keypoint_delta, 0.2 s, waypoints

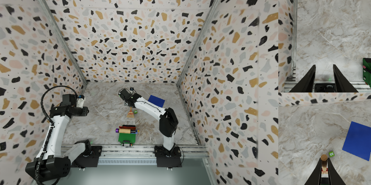R -42 698 483, -2 80 60, 100 4 -3, 14. L -387 674 366, 0 87 48, 100 -1 1, 43. Camera 872, 3 76 64, 100 -4 0

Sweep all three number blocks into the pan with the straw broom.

R517519549519472530490471531 L501501500504500501495499502
